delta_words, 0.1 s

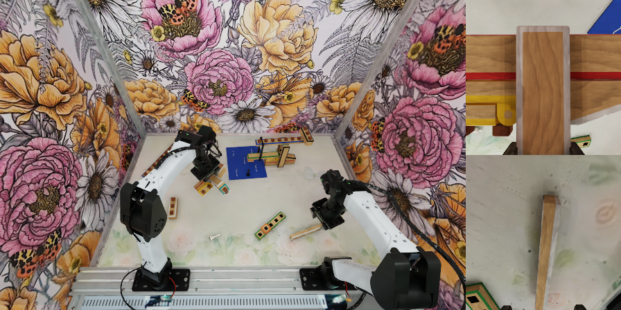R 341 768 305, -5 100 0, 41 2 -91, 42. L -78 695 459, 24 97 8, 72 -23 66, 31. Camera 866, 1 77 64, 100 -1 0

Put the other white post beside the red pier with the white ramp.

R right 9 down 12 cw 4 tipright 3 close 1 L left 1 down 2 away 3 tipaway 1 tipleft 1 close 31
